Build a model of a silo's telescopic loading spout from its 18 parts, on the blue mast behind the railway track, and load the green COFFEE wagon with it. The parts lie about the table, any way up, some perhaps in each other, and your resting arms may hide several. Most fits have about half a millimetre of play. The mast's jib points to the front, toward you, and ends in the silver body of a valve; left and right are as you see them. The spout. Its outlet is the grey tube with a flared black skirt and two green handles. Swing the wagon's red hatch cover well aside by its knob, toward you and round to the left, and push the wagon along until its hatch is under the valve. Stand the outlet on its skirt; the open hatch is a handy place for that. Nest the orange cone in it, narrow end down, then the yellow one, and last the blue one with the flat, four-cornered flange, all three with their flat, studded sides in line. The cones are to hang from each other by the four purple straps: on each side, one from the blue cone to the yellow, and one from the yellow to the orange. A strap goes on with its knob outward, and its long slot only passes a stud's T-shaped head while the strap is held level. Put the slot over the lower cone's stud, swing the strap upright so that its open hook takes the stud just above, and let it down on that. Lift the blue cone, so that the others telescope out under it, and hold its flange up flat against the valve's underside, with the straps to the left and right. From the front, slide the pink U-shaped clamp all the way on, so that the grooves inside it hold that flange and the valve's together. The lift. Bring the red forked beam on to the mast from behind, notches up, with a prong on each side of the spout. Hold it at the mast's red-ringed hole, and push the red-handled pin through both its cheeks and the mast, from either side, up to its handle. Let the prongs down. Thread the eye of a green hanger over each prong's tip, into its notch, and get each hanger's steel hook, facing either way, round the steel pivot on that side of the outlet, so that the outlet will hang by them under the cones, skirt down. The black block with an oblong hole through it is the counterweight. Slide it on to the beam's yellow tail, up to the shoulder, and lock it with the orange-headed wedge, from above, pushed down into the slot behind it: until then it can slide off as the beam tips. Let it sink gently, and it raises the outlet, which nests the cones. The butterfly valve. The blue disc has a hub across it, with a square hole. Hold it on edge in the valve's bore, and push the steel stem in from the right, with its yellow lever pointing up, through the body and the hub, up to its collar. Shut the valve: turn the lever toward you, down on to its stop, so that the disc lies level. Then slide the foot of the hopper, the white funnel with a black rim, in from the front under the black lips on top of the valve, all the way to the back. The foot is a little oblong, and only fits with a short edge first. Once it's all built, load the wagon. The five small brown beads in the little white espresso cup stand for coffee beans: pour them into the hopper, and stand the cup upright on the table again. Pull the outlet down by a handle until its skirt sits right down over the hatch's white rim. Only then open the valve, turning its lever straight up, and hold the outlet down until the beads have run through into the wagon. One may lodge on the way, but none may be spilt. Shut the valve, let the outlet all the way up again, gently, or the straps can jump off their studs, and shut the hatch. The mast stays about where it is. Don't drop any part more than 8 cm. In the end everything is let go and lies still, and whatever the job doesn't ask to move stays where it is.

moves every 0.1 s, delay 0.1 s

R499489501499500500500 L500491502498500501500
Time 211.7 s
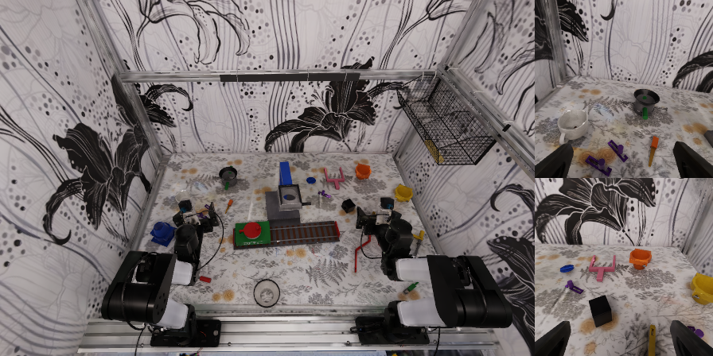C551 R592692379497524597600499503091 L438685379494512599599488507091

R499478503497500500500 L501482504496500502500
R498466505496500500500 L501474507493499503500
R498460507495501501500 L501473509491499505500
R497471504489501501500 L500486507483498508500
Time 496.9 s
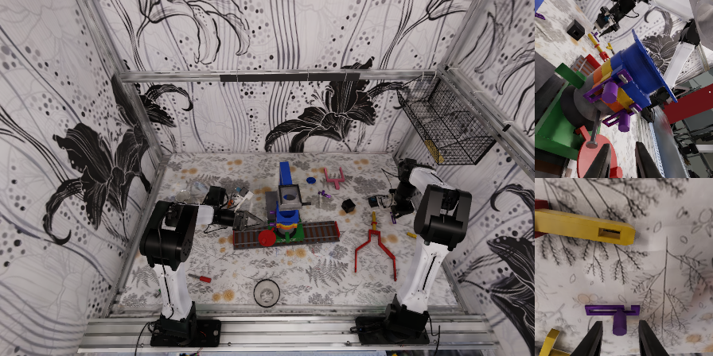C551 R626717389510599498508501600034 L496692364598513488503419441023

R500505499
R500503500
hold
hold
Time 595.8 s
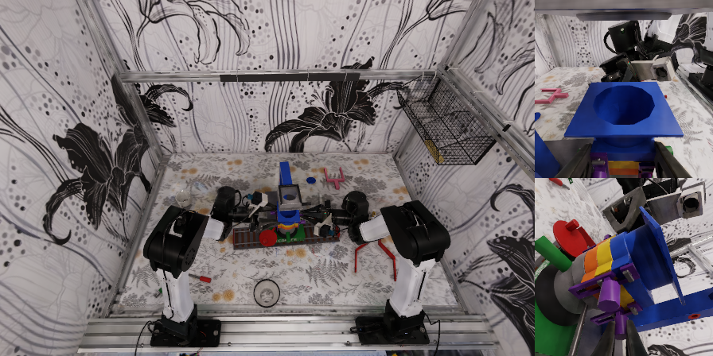C551 R528693375402512516497413548012 L509685369599513504504500400054

R500501499499499500510 L498511498494499502490
R499496501 L498511497494499502490
R499496501 L498511498494499502490
R499496501 L497511498494499502490
R505495500 L497511498494499502490
R511495499 L497511498494499502490
R510496499 L498511497494499502490
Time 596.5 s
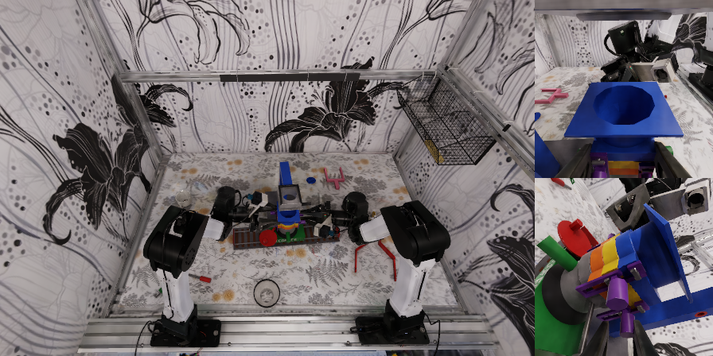C551 R529694374402513516496414551023 L509685369599513504504500400054

R512495498 L498511497494499502490
R511494496 L498511498494499502490
R511493495 L497511498494499502490
R512491495 L497511498494499502490
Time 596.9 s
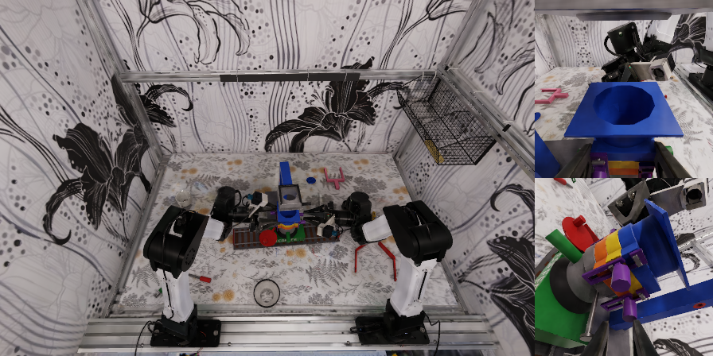C551 R532695374402514517497415552023 L509685369599513504504500400054

R509487495504498501500 L498511498494499502490
R508486494504497501500 L498511497494499502490
R506485494505497502500 L498511498494499502490
R503483496506497502500 L497511498494499502490
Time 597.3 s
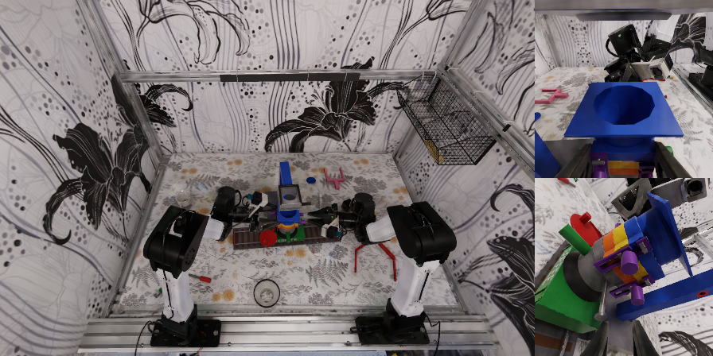C551 R535697374403516517496417555023 L509685369599513504504500400054

R501482498507497502500 L497511498494499502490
R499481499508497502500 L497511498494499502490
R499480500509497502500 L498511497494499502490
R499479500509498502500 L498511497494499502490
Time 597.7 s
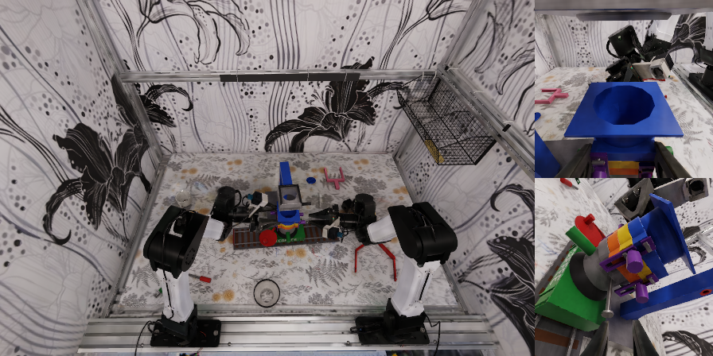C551 R536698373403516516496418556023 L509685369599513504504500400054

R500482501508498502500 L498511497494499502490
R500487501506499502500 L497511498494499502490
R500494502503499501500 L497511498494499502490
R500497502 L497511498494499502490
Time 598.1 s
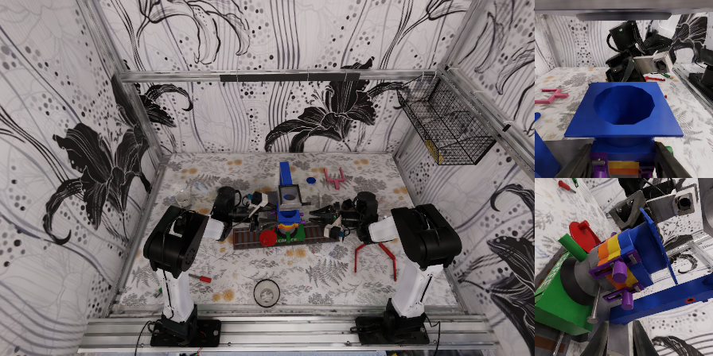C551 R536693372402513515496414551023 L509685369599513504504500400054

R500499502 L498511497494499502490
R500499502 L498511497494499502490
R500499502 L498511498494499502490
R500500502 L497511498494499502490
L497511498494499502490
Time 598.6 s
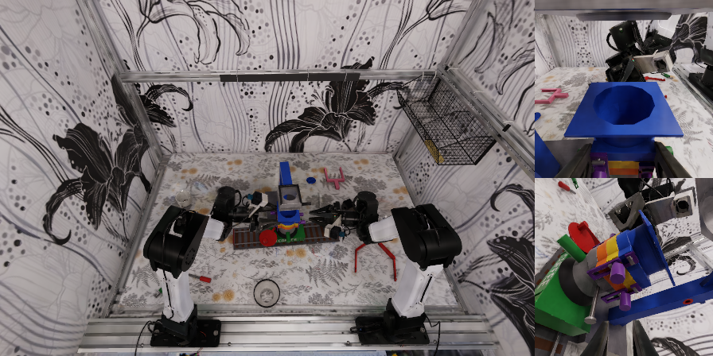C551 R536692373402513515496414550023 L509685369599513504504500400054

L497511498494499502490
L498511497494499502490
L498511497494499502490
R501501511493506499500 L498511498494499502490
R503500522487511498500 L497511498494499502490
R505500531482517498500 L497511498494499502490
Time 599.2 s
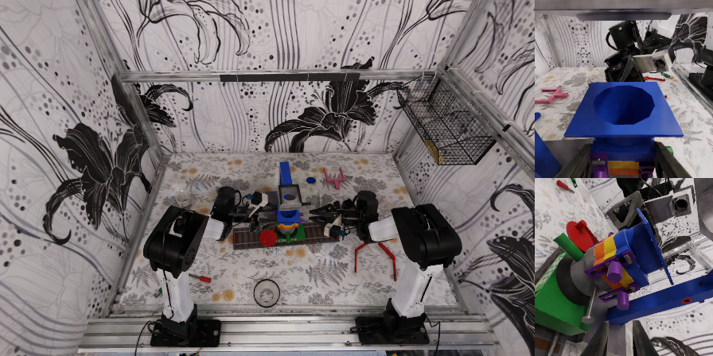C551 R536692374402513516497414552023 L509685369599513504504500400054

R507501535478520497500 L497511498494499502490
R509502535477521497500 L498511497494499502490
R510503535476522498500 L498511497494499502490
R512504533476523498500 L498511498494499502490
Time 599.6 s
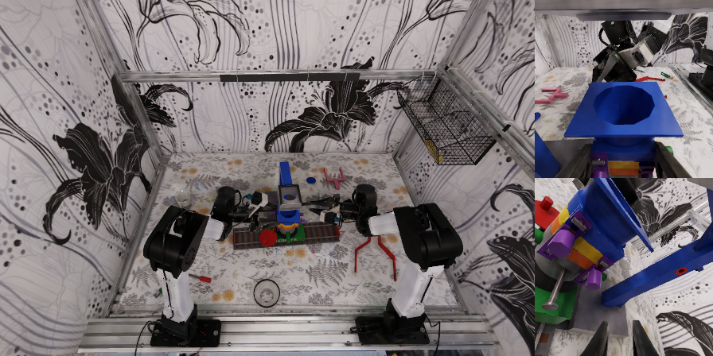C551 R537692384406519529504424565023 L509685369599513504504500400054

R514506531475523499500 L497511498494499502490
R515506530476524500500 L497511498494499502490
R516505529477524500500 L497511498494499502490
R517506527478525500505 L498511498494499502490
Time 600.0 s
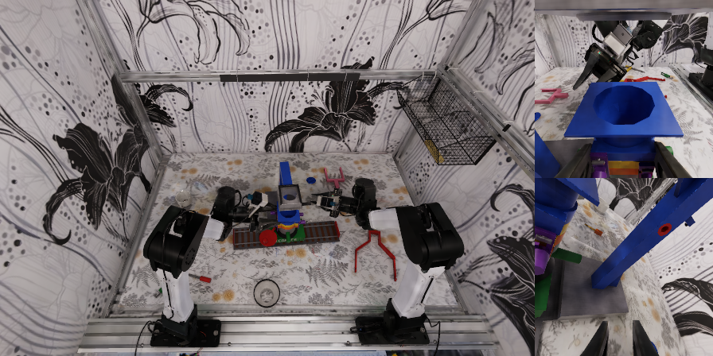C551 R541693392414528542518440578023 L509685369599513504504500400054

R518505526478525501505 L498511497494499502490
R519505525479525501500 L498511497494499502490
R519505524480525502500 L497511498494499502490
R521506522481526502500 L497511498494499502490
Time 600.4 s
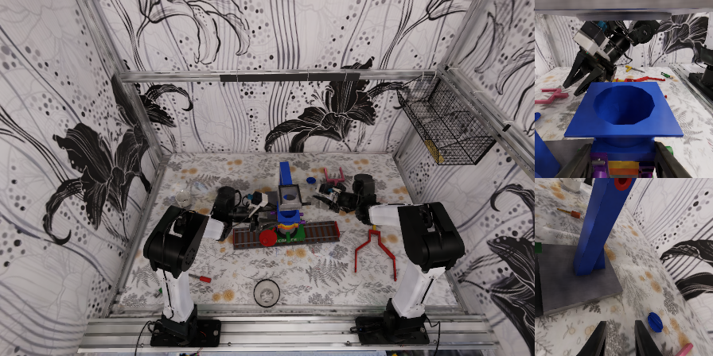C551 R545695400424538553536456582027 L509685369599513504504500400054

R521507520481526502500 L497511498494499502490
R522507519482526503500 L498511497494499502490
R523507518483527503500 L498511498494499502490
R524508517484527503500 L498511498494499502490
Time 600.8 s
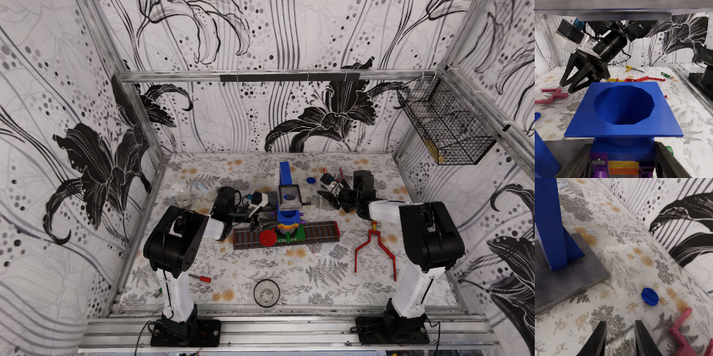C551 R551697405437547562555471578027 L509685369599513504504500400054

R524510515484528503500 L497511498494499502490
R525510515485528504505 L497511498494499502490
R525512514486528504505 L497511498494499502490
R526514513487529504500 L498511497494499502490
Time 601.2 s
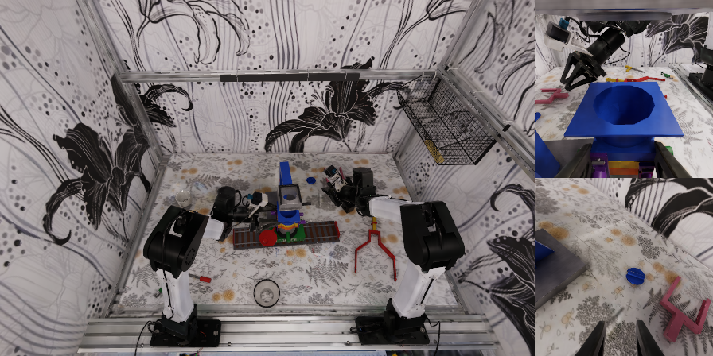C551 R557699409452555568574484566030 L509685369599513504504500400054

R526516512487529504500 L498511497494499502490
R527520512487530504500 L498511498494499502490
R528522512487530503500 L497511498494499502490
R528525512488530503500 L497511498494499502490
